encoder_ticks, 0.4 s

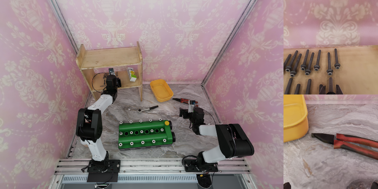R joints 3 87 22 39 1 2, 380 -289 89, 90 3 -44, 2 -100 -2, 95. L joints -7 104 76 13 -15 -4, 556 279 257, 96 14 -26, 14 -99 0, 13. Camera -122 66 885, 63 0 -77, 0 -100 0
2085,3036,2297,2494,2057,2067,95,1969,3234,2912,2193,1882,2005,13

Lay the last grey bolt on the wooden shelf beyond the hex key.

2085,3036,2297,2494,2057,2067,95,1953,3145,2840,2178,1857,1998,30
